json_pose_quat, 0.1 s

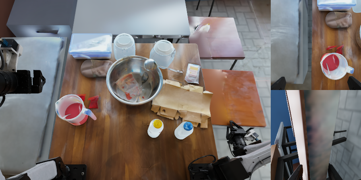R 246 -527 -174, 93 2 -37, -37 2 -93, 40. L 271 356 325, 48 0 -88, 0 -100 0, 95. Camera -2 24 861, 41 -2 -91, -1 -100 1
{"right": {"position": [0.246, -0.527, -0.174], "rotation": [0.406, -0.583, 0.589, -0.385], "gripper": 0.040}, "left": {"position": [0.271, 0.356, 0.325], "rotation": [0.000, 0.969, -0.001, 0.248], "gripper": 0.095}}

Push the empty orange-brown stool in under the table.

{"right": {"position": [0.235, -0.527, -0.173], "rotation": [0.397, -0.584, 0.591, -0.389], "gripper": 0.000}}
